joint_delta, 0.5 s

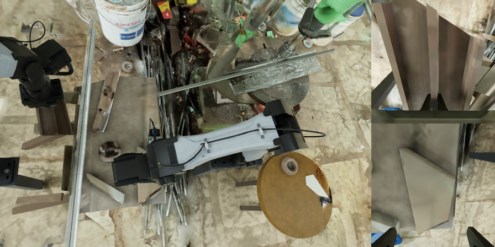R joints 98 104 76 -63 0 101, -44 -80 74, 0 -2 -100, -5 -100 2, 92. L joints -42 98 55 -49 0 -55, 201 219 23, -2 2 -100, 23 -97 -2, 9. Camera -113 -1 747, 30 -27 -91, -10 -96 25

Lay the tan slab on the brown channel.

L469503647363502487491
